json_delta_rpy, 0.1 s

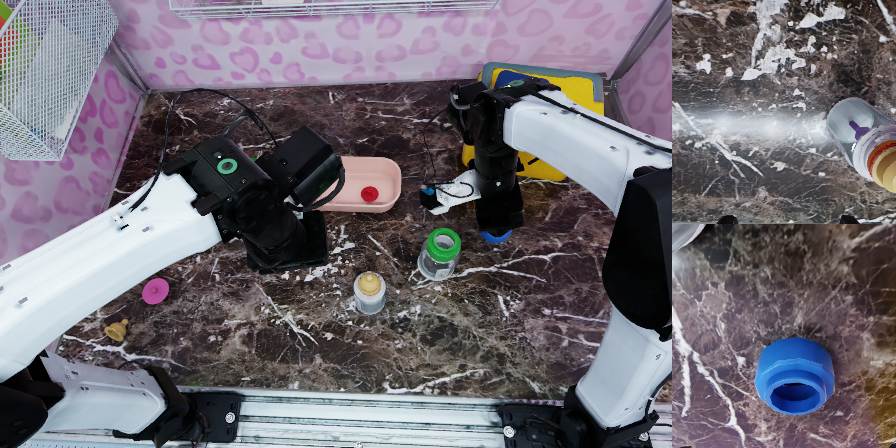R 337 -219 89, -2 -23 -97, 100 2 -3, 81. L 211 90 174, 11 -11 -99, 12 -99 12, 44. Camera -4 -8 699, 46 9 -88, 4 -100 -8

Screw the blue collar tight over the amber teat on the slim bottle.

{"right": {"position": {"x": -0.3, "y": -0.8, "z": -2.7}, "rotation": {"roll": 0.0, "pitch": 0.1, "yaw": -0.2}}, "left": {"grip": 0.49}}
